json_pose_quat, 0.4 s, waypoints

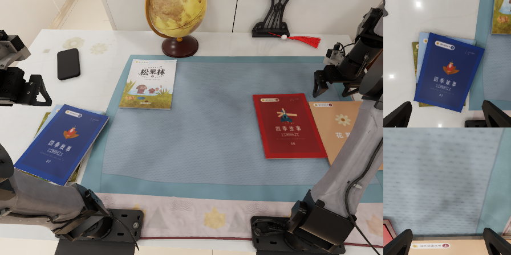R 415 -418 19, -1 0 -100, 3 -100 0, 92. L 233 398 177, 25 -1 -97, 0 -100 1, 91. Camera -45 -5 545, 51 5 -86, 5 -100 -2
{"right": {"position": [0.415, -0.418, 0.019], "rotation": [0.002, 1.000, 0.014, -0.003], "gripper": 0.092}, "left": {"position": [0.233, 0.398, 0.177], "rotation": [0.005, 0.992, 0.002, 0.124], "gripper": 0.091}}

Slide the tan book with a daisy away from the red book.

{"right": {"position": [0.415, -0.417, 0.014], "rotation": [0.000, 1.000, 0.014, -0.003]}, "left": {"gripper": 0.092}}
